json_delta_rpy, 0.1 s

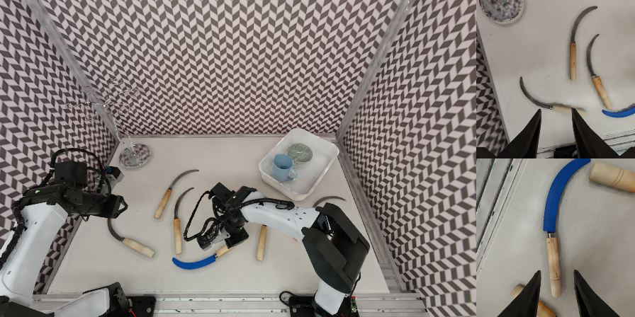R 190 -11 70, -15 26 -95, 85 53 1, 45. L 269 342 173, 40 -8 -91, -20 -98 0, 45. Camera -42 -57 798, 63 1 -78, 0 -100 -1

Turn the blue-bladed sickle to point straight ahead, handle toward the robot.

{"right": {"position": {"x": -0.7, "y": 0.0, "z": -1.7}, "rotation": {"roll": -0.1, "pitch": 0.1, "yaw": 0.0}, "grip": 0.48}, "left": {"grip": 0.48}}
